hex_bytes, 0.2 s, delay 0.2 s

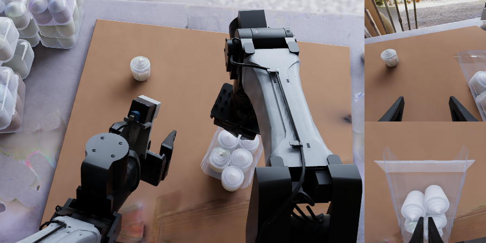R 103 722 328, 0 100 -2, 91 -1 -40, 8. L -47 717 331, 38 42 82, 91 0 -42, 62. Camera 806, 0 90 44, 100 0 0

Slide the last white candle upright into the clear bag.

800800800800800800FFF87C6EC8E38287FB7E9594
